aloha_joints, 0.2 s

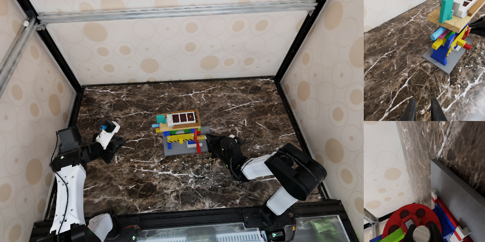R joints 35 95 22 49 10 106, 340 -106 72, 84 36 -40, -44 4 -90, 15. L joints 16 62 47 -40 50 48, 278 253 201, 57 -63 -53, -74 -67 0, 19. Camera -113 46 927, 54 -4 -84, -7 -100 0
[0.279, 1.083, 0.826, -0.704, 0.873, 0.833, 0.20, 0.611, 1.657, 0.388, 0.861, 0.179, 1.857, 0.16]

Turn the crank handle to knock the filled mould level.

[0.279, 1.083, 0.826, -0.704, 0.873, 0.833, 0.20, 0.648, 1.658, 0.392, 0.879, 0.098, 1.875, 0.14]
